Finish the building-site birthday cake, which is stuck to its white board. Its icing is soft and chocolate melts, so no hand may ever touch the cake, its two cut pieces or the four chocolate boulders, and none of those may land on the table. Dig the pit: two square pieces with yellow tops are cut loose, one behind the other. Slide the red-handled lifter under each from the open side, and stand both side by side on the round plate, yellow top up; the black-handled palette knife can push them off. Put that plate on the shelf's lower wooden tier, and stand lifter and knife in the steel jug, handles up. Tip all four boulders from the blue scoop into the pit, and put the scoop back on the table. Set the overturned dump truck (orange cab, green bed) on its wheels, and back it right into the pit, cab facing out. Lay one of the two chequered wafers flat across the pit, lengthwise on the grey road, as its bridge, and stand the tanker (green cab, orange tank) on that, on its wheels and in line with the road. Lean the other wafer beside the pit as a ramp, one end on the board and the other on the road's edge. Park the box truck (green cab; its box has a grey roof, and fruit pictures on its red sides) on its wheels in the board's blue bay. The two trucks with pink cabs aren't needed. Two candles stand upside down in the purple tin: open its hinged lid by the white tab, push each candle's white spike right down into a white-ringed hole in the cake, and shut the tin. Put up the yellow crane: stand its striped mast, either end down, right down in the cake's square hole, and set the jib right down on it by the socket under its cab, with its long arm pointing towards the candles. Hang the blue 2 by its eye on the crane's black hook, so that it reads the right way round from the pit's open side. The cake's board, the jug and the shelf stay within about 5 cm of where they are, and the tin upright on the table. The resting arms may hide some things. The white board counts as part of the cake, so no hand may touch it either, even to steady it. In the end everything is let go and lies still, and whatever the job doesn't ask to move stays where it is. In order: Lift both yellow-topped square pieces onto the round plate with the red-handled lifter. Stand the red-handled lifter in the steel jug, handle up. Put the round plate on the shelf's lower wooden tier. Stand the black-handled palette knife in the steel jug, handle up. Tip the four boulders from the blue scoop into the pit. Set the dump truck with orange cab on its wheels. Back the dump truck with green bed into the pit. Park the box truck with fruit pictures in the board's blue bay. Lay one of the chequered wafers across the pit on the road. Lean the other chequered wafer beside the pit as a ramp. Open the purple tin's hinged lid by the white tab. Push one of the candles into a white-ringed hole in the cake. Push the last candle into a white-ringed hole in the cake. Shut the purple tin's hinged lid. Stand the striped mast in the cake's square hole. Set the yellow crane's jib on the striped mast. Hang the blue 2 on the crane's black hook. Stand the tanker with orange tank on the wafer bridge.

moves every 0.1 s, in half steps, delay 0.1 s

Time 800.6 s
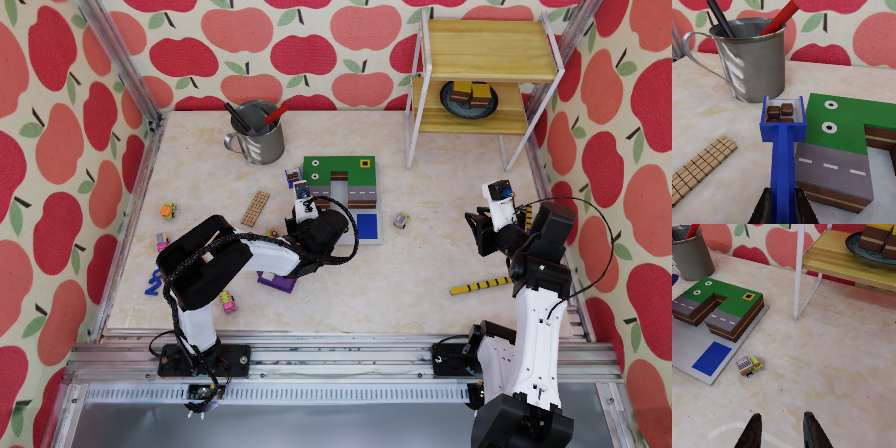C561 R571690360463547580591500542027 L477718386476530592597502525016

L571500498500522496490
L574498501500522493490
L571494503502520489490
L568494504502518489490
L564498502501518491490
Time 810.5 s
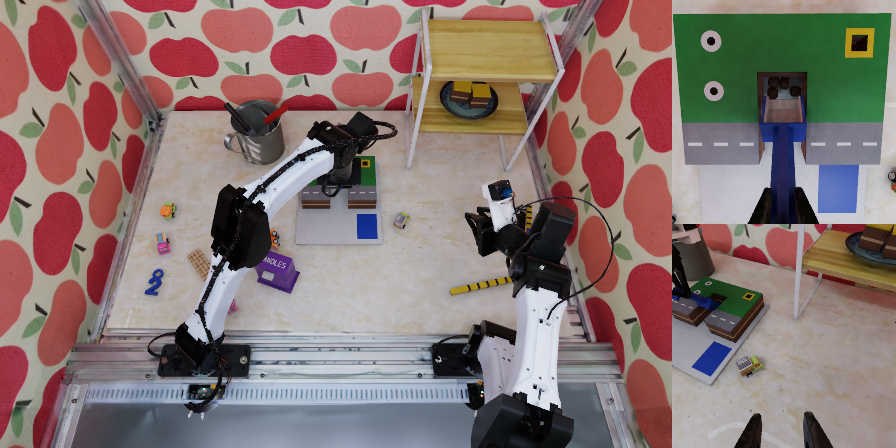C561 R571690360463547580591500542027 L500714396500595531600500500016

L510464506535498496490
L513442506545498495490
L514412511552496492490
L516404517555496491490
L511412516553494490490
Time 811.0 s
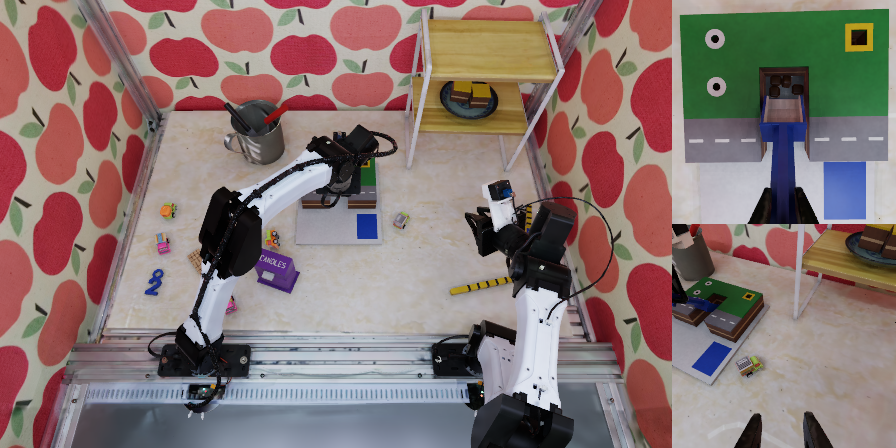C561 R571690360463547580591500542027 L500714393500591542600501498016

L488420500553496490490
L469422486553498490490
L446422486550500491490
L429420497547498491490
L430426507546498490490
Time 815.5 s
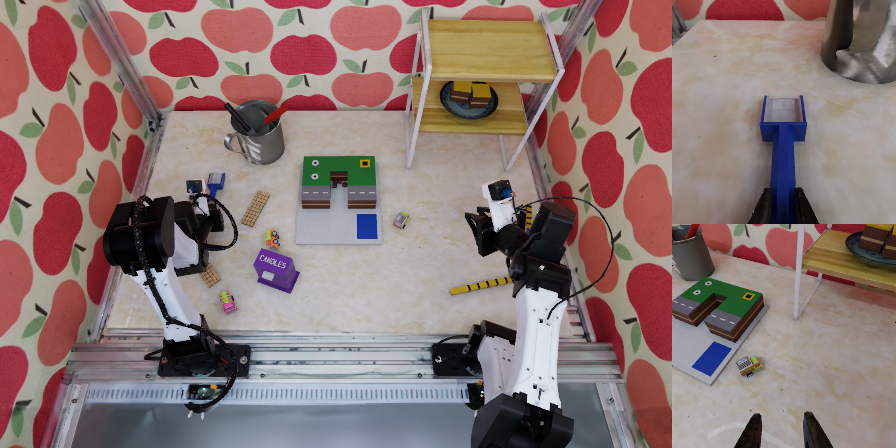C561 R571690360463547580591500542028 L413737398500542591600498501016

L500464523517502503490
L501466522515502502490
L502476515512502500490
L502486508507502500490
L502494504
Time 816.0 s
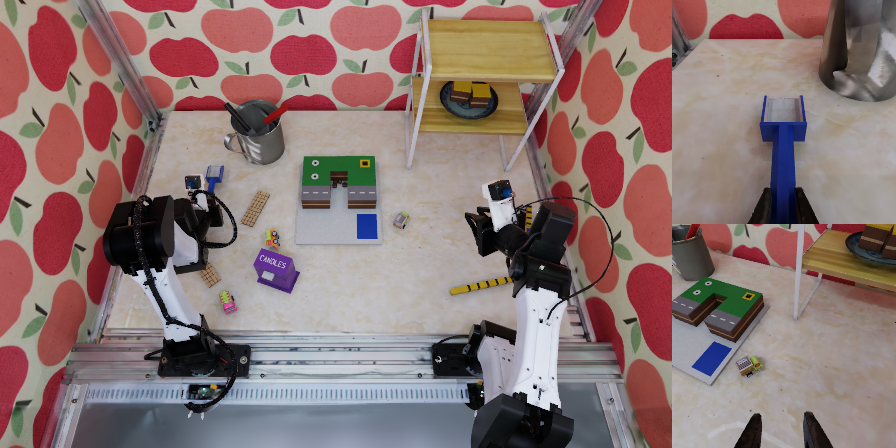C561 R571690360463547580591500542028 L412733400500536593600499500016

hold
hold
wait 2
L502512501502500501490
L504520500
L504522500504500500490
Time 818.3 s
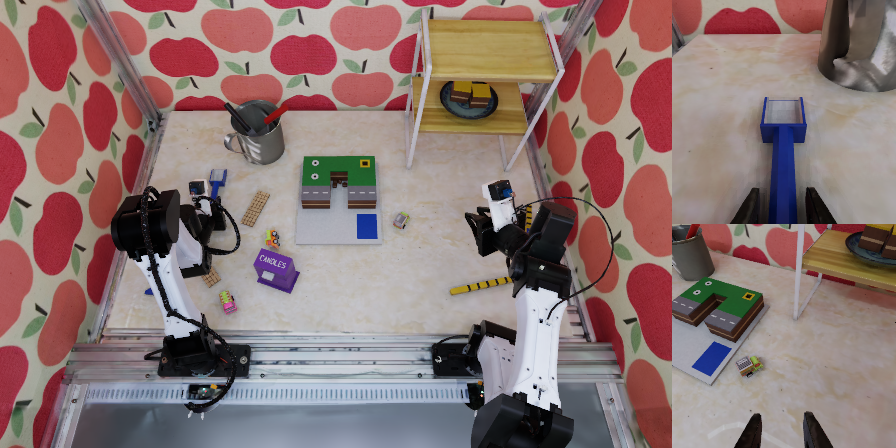C561 R571690360463547580591500542028 L413738401501534594600499499031

L499504497
L499504497
L502498480494502499500
L507492465489504496500
L513470452490510497500
L517446452496516500500
L527448455502528501500
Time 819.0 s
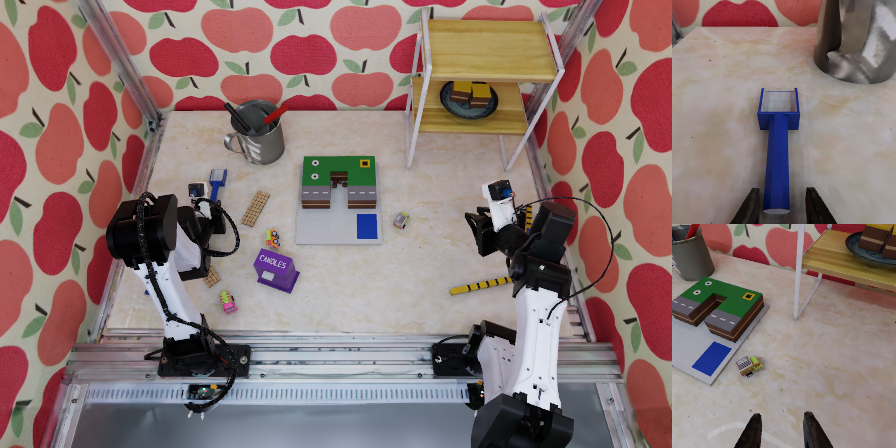C561 R571690360463547580591500542028 L414736396503537593600499497031

L536464456501540503500
L546490455496550502500
L556502454495556504500
L559502452496560502500
L561502450496562502500
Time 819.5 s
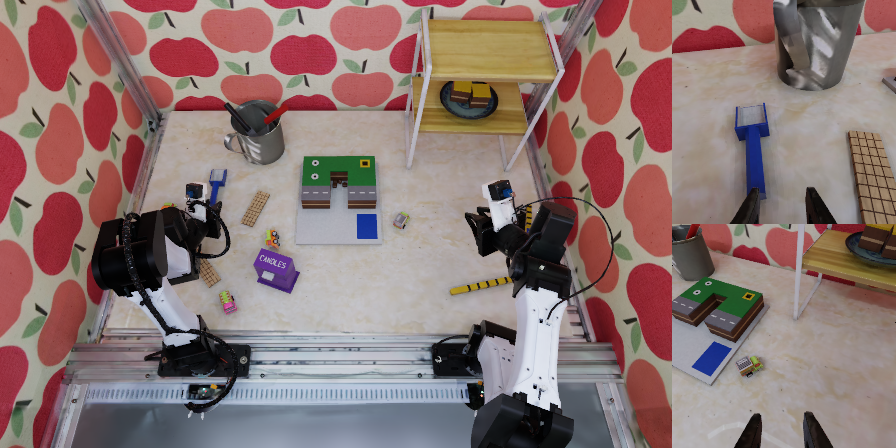C561 R571690360463547580591500542028 L419728391522535591597501476031

L559500449496562502538
L559496449499562502538
L558492451500562500520
L556490450500562500500
L557490448498562499500
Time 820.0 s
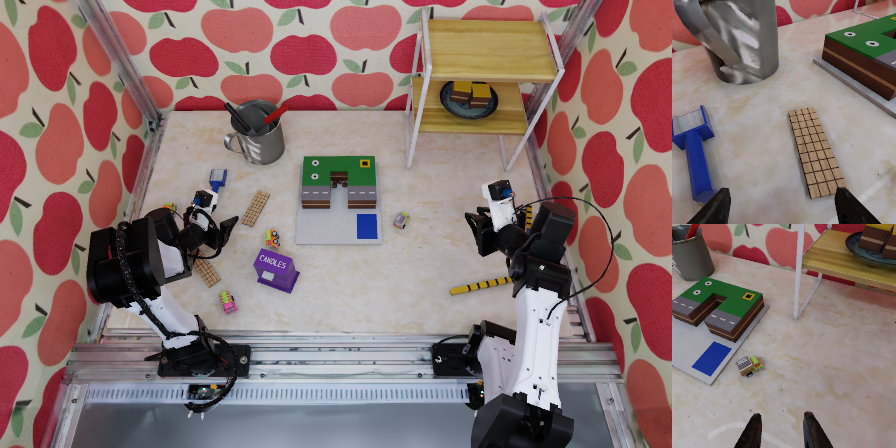C561 R571690360463547580591500542028 L427729383549538578584503446069

L557492444499562497500
L557492441498562496500
L557492436496560495500
L555490435494558494500
L555488433494556494500
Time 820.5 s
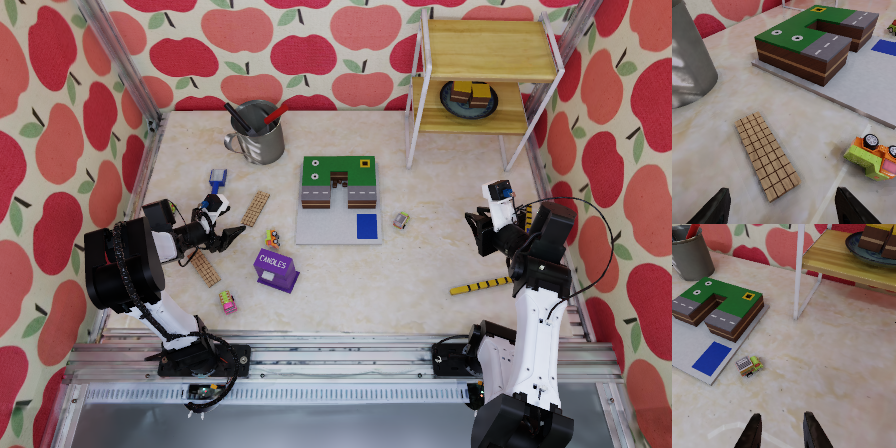C561 R571690360463547580591500542028 L435727378570541558561507421069

L553488432494554491500
L554490434490550489500
L547494437487542487500
L543490444489538487500
L541486452492534486500
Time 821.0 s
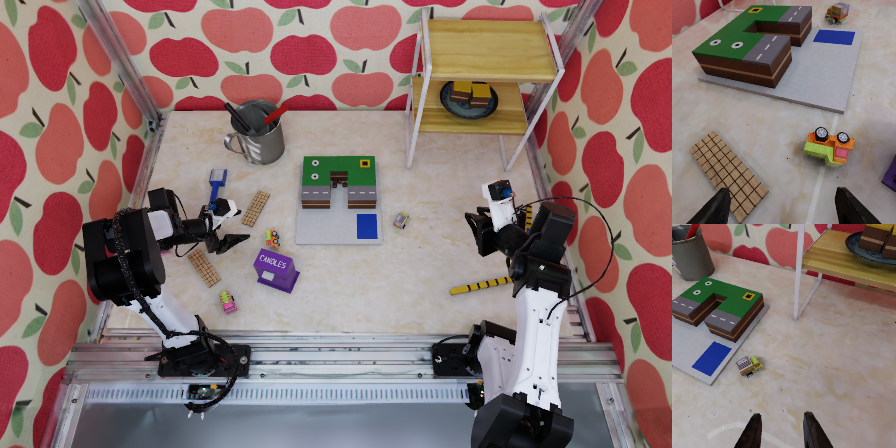C561 R571690360463547580591500542028 L441727373581545537536511407069

L538482460495532485500
L534480462495526485500
L532480470493522484500
L533480473493520484500
L528482477490516485500
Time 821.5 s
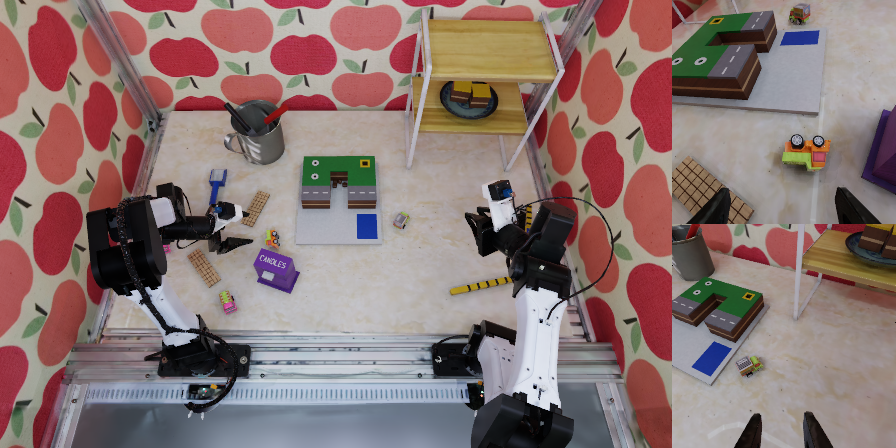C561 R571690360463547580591500542028 L444726370585546523519515403069

L521484477489510484500
L515484479487504483500
L512486479486502485500
L514486480486500485500
L513486482486500485500
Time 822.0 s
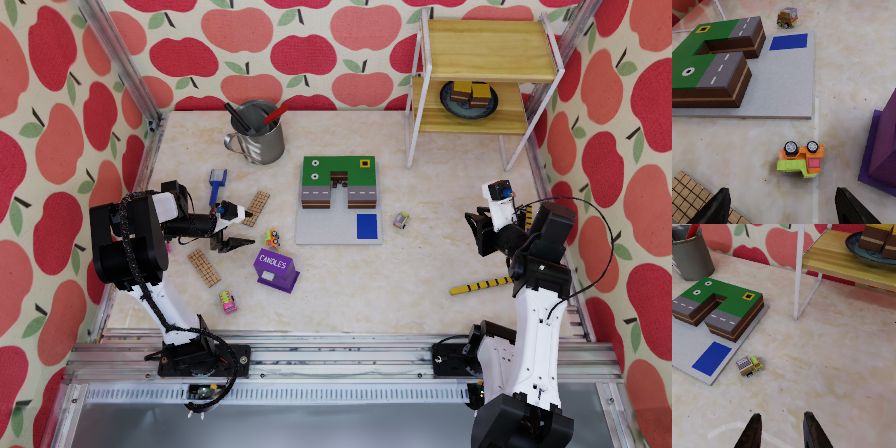C561 R571690360463547580591500542028 L446726369587546519513516402069

L512486484488500486500
L510488487491500488500
L507490492494500491500
L503494495
hold
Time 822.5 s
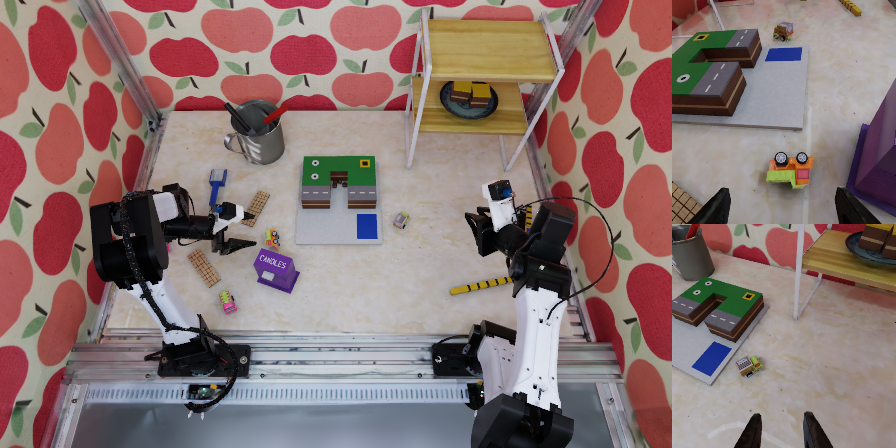C561 R571690360463547580591500542028 L447724367589542516514510401069

hold
hold
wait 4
L506522513505498503500
L516540524510496503500
L527558521508496502500
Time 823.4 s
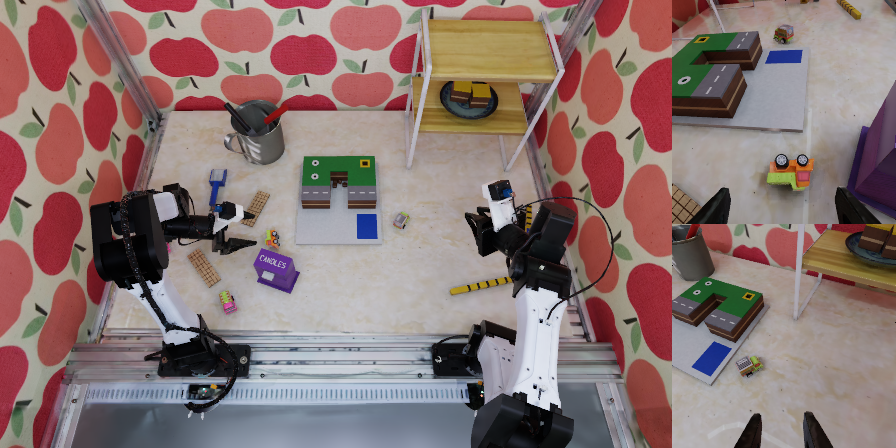C561 R571690360463547580591500542028 L448725368590541517514511402069

L532562512
L527550514
L521538515503496499500
L516530512
L516528505500496500500
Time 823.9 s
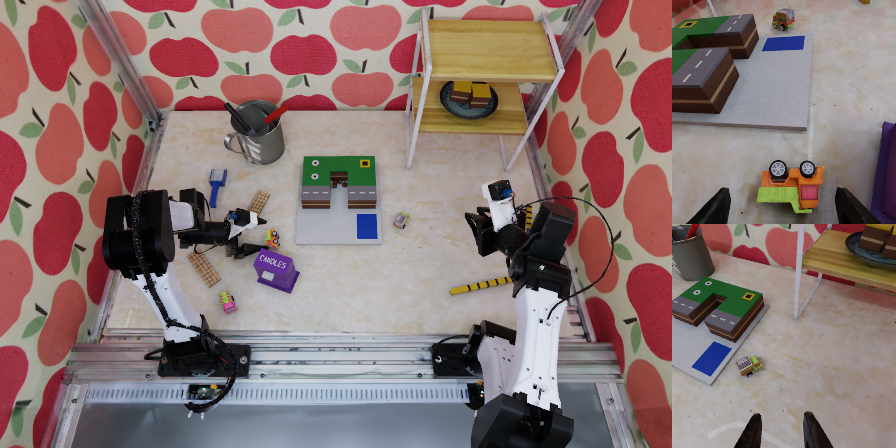C561 R571690360463547580591500542028 L454734369590541517514511402069

L514524499
L512520500
L509518501499500502500
L511518497
L512520496497500501500
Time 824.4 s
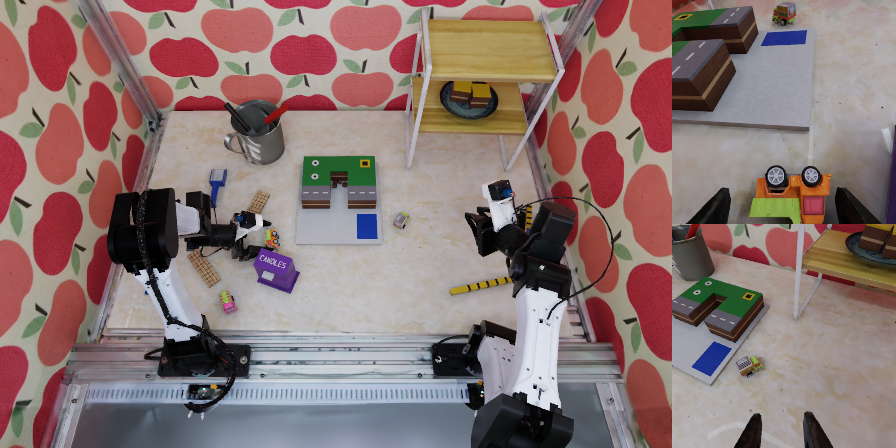C561 R571690360463547580591500542028 L456738370590541517514510402069

L512518496
L506514494
L503510495
L502506497
L502506497
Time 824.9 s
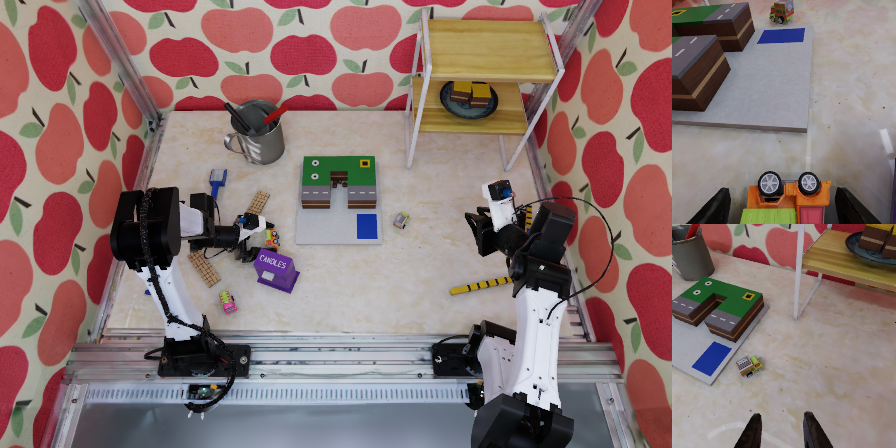C561 R571690360463547580591500542028 L457739369590540517514510401069

L501506494
L501506494
L500506496
hold
hold
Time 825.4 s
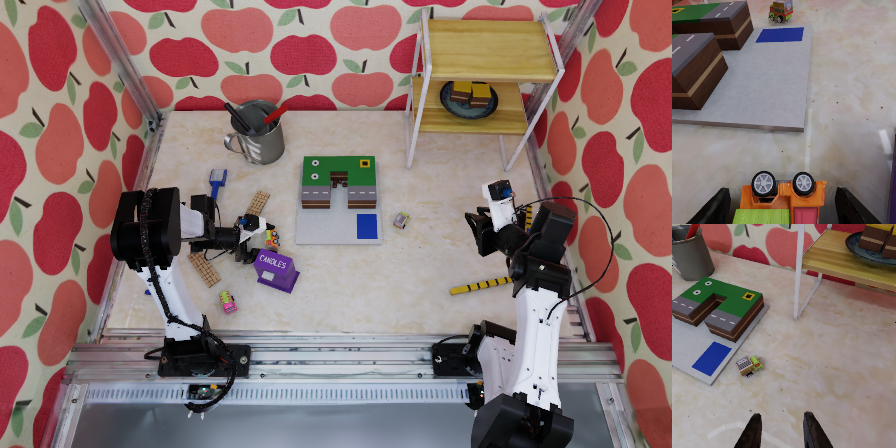C561 R571690360463547580591500542028 L458740369590540517514509401069

hold
hold
L500502500499500502467
L500502500499500502467
L500502500499500502483
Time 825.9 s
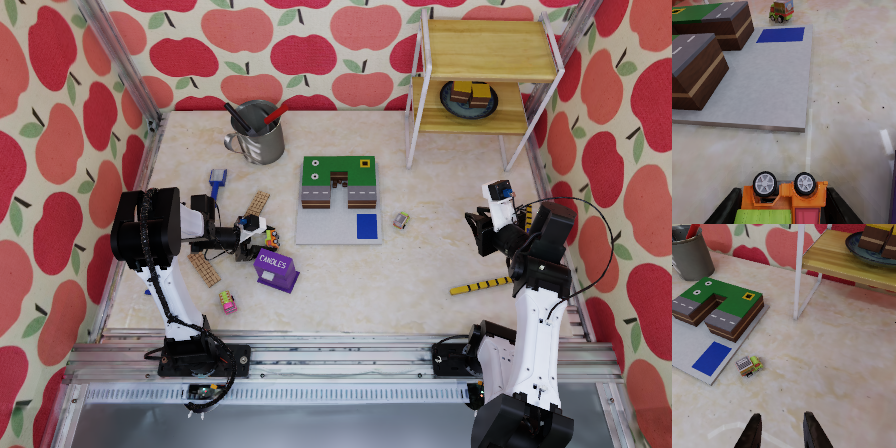C561 R571690360463547580591500542028 L458740369590540517515509402051

L499502502499500502491
L499502502499500502491
L499502502499500502491
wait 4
L494484499493500503490
L490466497489498503490
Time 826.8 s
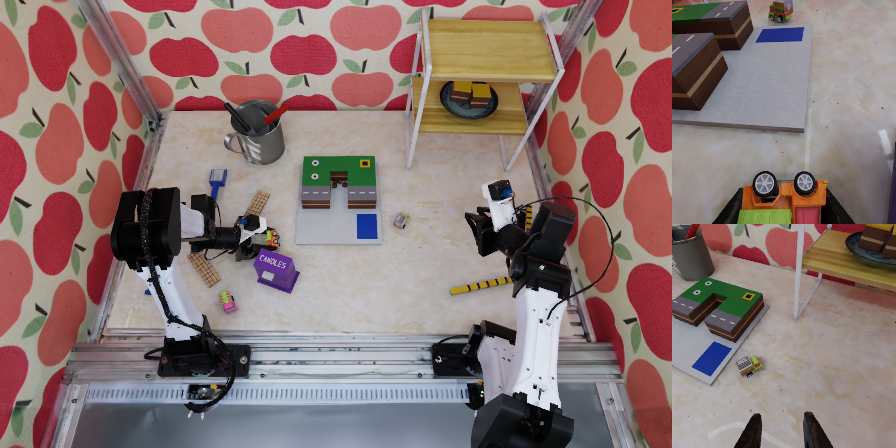C561 R571690360463547580591500542028 L458740369590541517514508401047

L492444498487498511490
L496424502491498515490
L505414510494498529490
L514418511492500540490
L523426509487500548490
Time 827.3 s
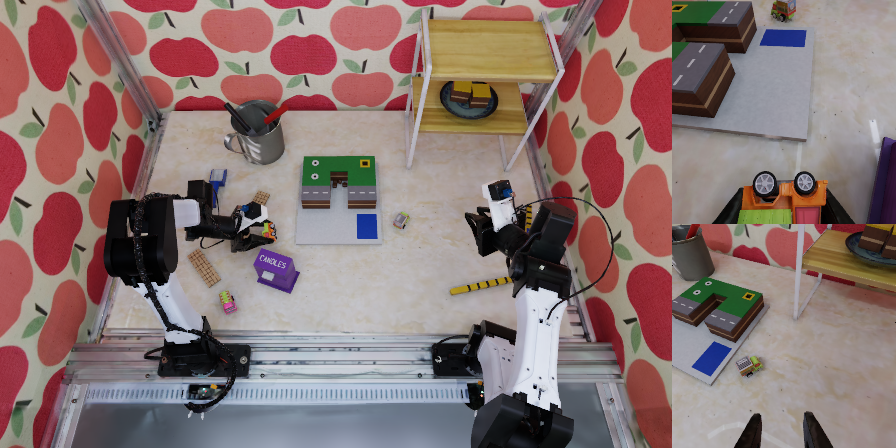C561 R571690360463547580591500542028 L458730370584552514514505401047

L522430511487498553490
L524442514489496554490
L527450514490494555490
L535468512492494556490
L541482509492492556490
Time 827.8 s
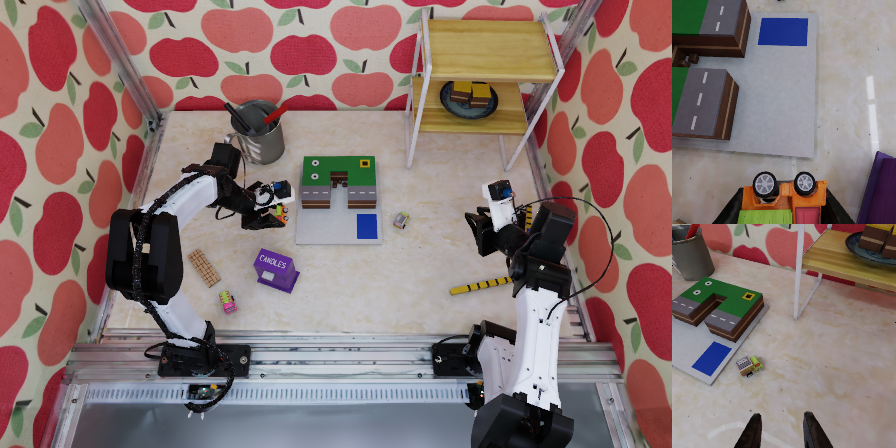C561 R571690360463547580591500542028 L466718374563577508507505400047

L546500505491492558490
L547514503488492558490
L545516504488492558490
L545510504491494558490
L546510509495494555490
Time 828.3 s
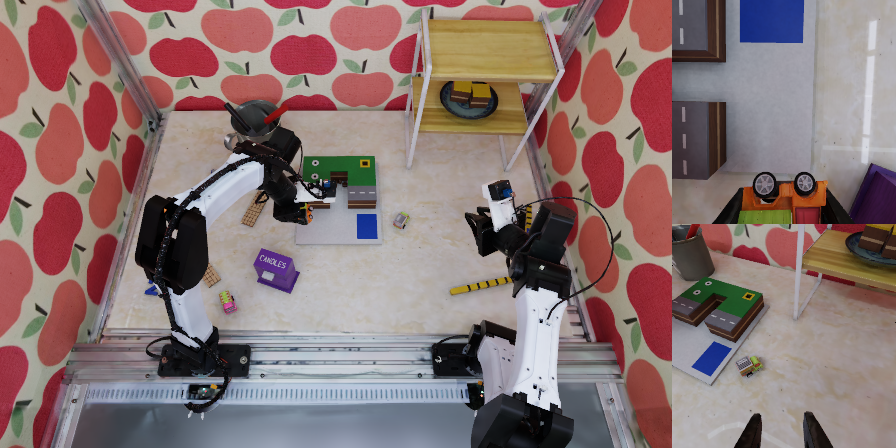C561 R571690360463547580591500542028 L481717374533594502502502400047

L549512511497496552490
L538530511498496546490
L523540509498496538490
L508542507499494532490
L503530511502494524490
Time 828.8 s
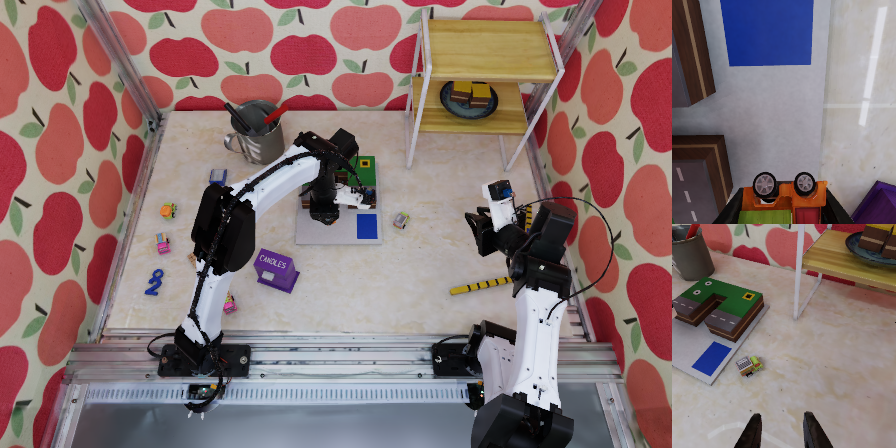C561 R571690360463547580591500542028 L493723376505600500498500400047

L505522510501496517490
L508516510503498511490
L508516507502498508490
L507516504500498507490
L509514505
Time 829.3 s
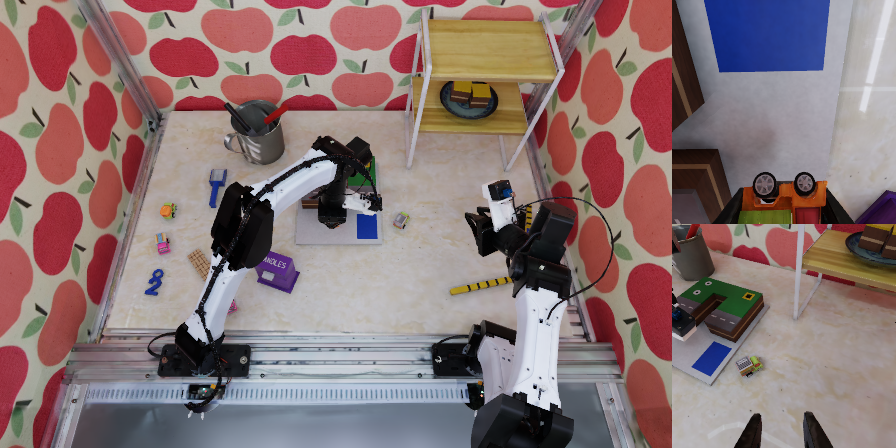C561 R571690360463547580591500542028 L495728377496600500498500400047

L508512507502498504490
L508512507502498504490
L508512507
L506508506
L504504505
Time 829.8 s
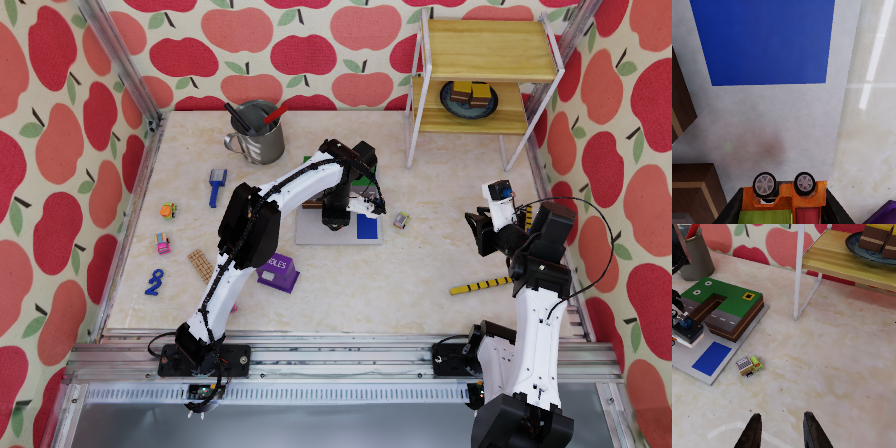C561 R571690360463547580591500542028 L497731377493600499498499400047

L503500507
L503500507
L503500507
L503500507
L503500507
L502500504
hold
